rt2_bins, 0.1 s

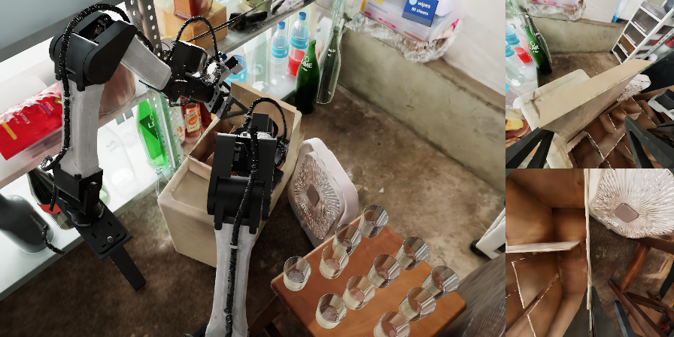R 378 58 45, 22 6 -97, 21 -98 -1, 2. L 468 253 145, 71 -42 -56, -35 -91 25, 93. Camera -32 -327 960, 39 40 -83, 72 -69 0

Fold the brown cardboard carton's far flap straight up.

0 128 128 128 128 128 128 255 125 127 128 130 128 126 0
